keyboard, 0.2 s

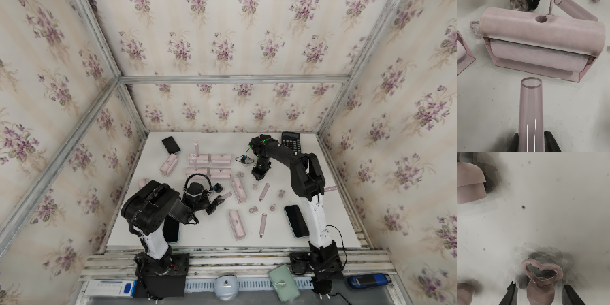R 174 858 542, 1 100 -1, 54 0 84, 39. L -29 854 408, 72 53 44, 52 1 -85, 20. Camera 875, 1 77 63, 100 -1 0

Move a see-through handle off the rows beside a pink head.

R> r1 L> w1 x5
